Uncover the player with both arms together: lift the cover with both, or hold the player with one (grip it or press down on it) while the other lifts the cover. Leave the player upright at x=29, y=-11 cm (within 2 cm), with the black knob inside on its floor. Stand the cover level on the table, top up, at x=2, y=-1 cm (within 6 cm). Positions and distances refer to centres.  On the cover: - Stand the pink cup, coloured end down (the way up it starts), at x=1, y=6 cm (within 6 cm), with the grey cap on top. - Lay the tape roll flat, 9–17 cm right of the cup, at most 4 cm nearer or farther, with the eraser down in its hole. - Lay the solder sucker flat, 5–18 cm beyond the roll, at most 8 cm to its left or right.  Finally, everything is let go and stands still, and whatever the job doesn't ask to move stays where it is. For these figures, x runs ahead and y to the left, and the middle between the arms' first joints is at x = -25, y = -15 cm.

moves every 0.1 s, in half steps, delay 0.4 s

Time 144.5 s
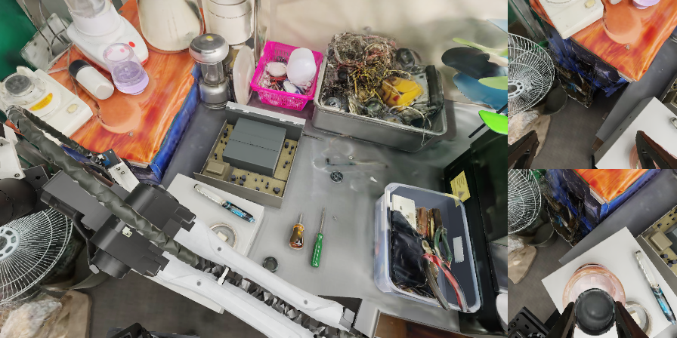C560 R448616293469583547582499557039 L406604300473575561592501539092

R498530502493500493490
R502528502495502493490
R503522504495502495490
R503528504495502493490
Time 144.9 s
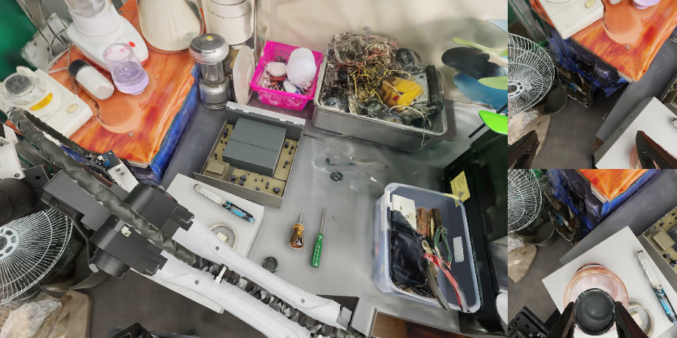C560 R448618292469583546582499558039 L406604300473575561592501539092

R503534504493502493490
R503532504493502493490
R503534504492502491490
R503536504492502491490
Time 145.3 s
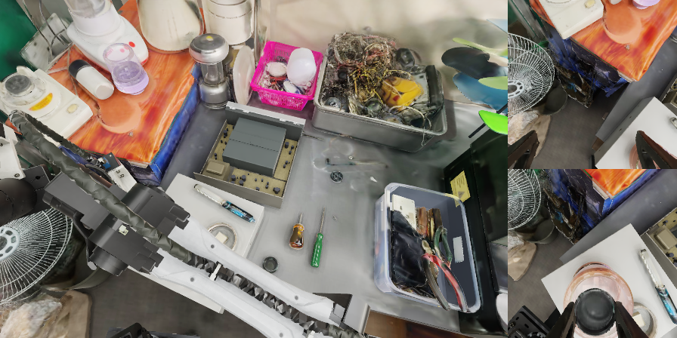C560 R447619292469584545581499558039 L406604300473575561592501539092

R505534505492502491490
R507534503492502491490
R507534503492502491490
R500500500500500500490
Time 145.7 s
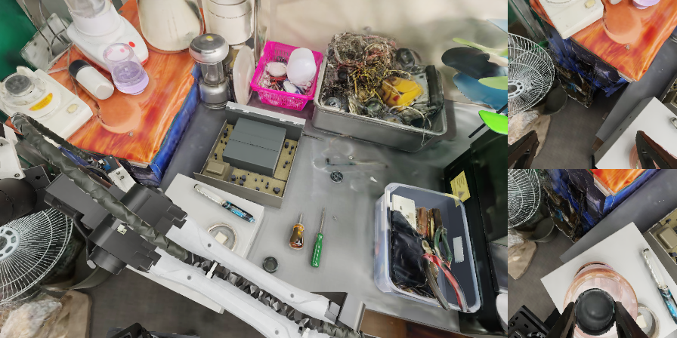C560 R447621292470585544581499558039 L406604300473575561592501539092

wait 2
R503502504
R503502504500502500514
R502502502500502500512
R503502504500502500511
R502502502
R502502502
R504502501
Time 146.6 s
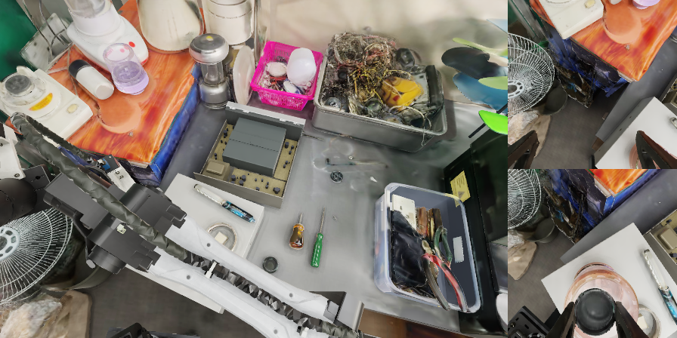C560 R446621292469585544581499558044 L406604300473575561592501539092

R508484498
R513466495
R540460486
R567472477497500496500
R574490473496500493500
R575486477498496498500
R574492483501490504500
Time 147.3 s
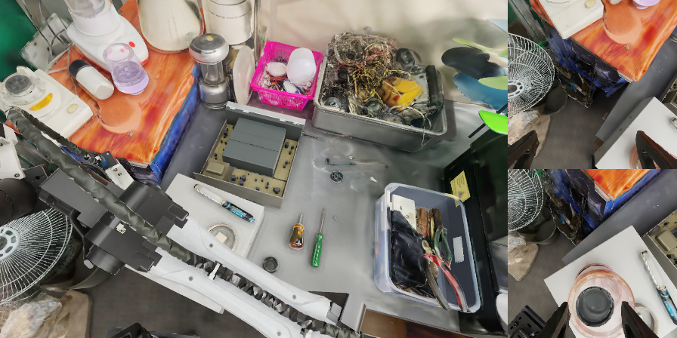C560 R446617292468583545581500558050 L406604300473575561592501539092

R573506490500490502500
R568516493500486502500
R560520494501484504500
R564530492499482504500
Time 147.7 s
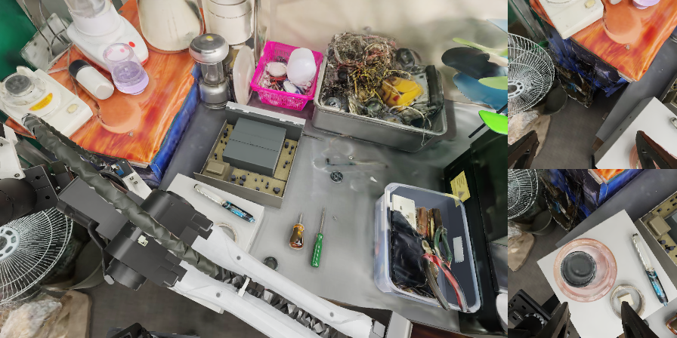C560 R457617287472587541580498560050 L406604300473575561592501539092

R567532491499480504500
R566528491501480504500
R563528490501478504500
R561530490500478502500
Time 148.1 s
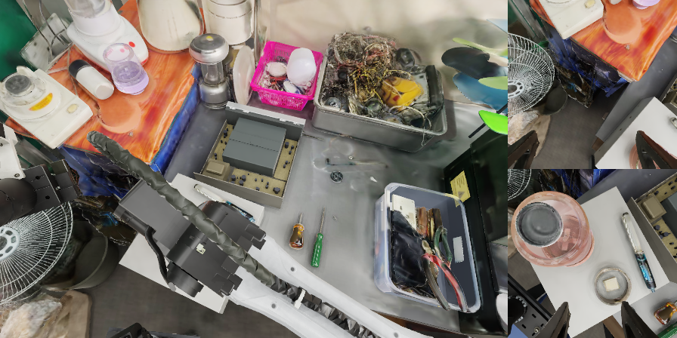C560 R470623284472588537577498564050 L406604300473575561592501539092

R563536488498478502500
R565538487498478502500
R566538485498476500500
R566538485498476500500
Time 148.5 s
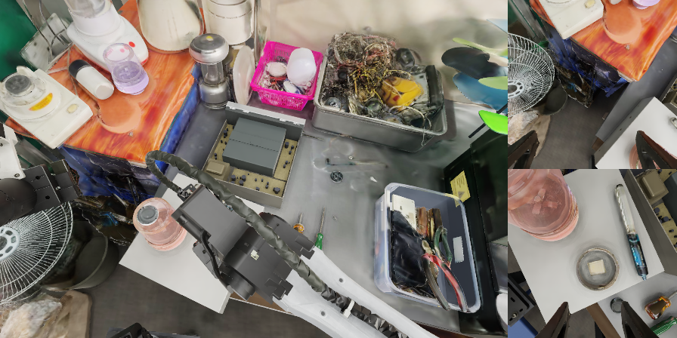C560 R483630283470589533572498569050 L406604300473575561592501539092

R562538484498476500500
R560546482498476500500
R556554483498478500500
R540546486498480500500
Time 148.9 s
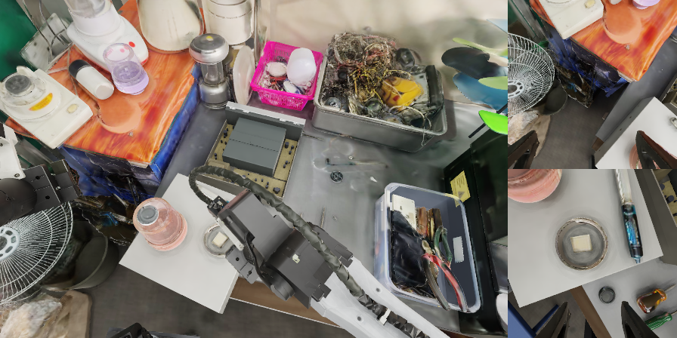C560 R495638281469591529566499575050 L406604300473575561592501539092

R525550491498484500500
R513548493498486502500
R511550494498490502500
R505534497498494502500
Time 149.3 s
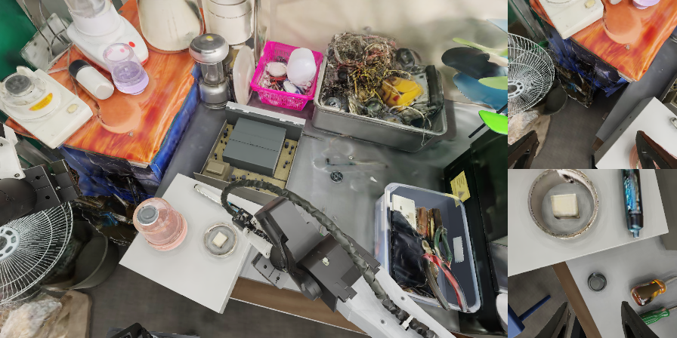C560 R506646278469592524560499580050 L406604300473575561592501539092

R500528500
R498526500
R502534498
R503532495
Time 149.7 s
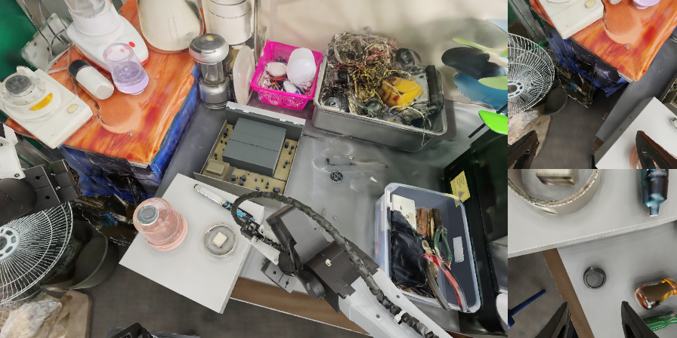C560 R510654277470593521556499583050 L406604300473575561592501539092

R502530498
R502526498
R501526496496498501500
R503526495
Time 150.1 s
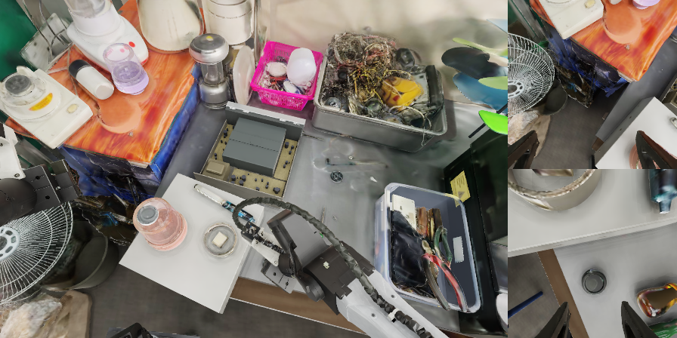C560 R510658278469592522555499583050 L406604300473575561592501539092

R503524495494500499500
R503518493494500499500
R505514493
R505510493
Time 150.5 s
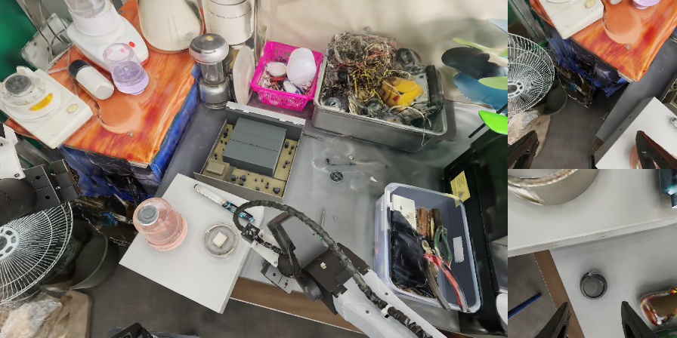C560 R509661278468592523555498584050 L406604300473575561592501539092

R505510493
R504510491
R504510491
R506510491
